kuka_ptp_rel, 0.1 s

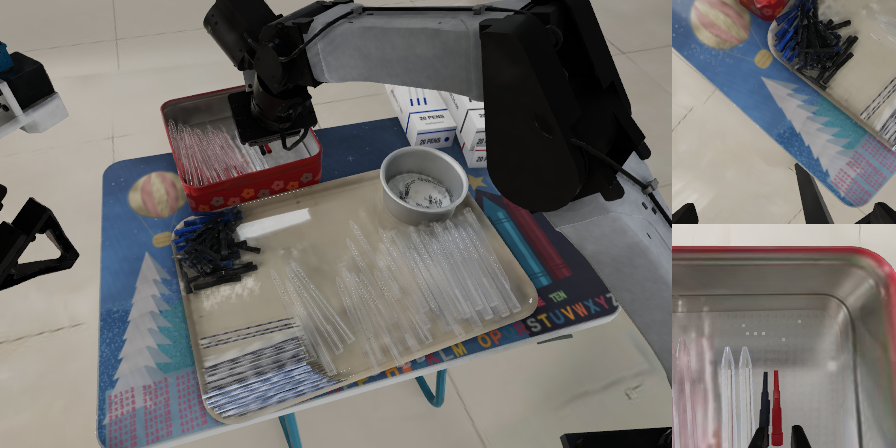R joints 44 147 127 -39 14 22, 467 89 41, 52 17 -84, 32 -95 1, 15. L joints 1 52 52 -70 14 34, 184 272 176, 34 -23 -91, -58 -82 -1, 94. Camera -72 42 491, 63 -7 -78, -7 -100 4

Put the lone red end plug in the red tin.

R: PTP_REL {A1 -0.22, A2 -2.10, A3 -1.87, A4 -0.55, A5 -0.64, A6 -0.75}
R: GRIP(15.5)
L: GRIP(94.3)
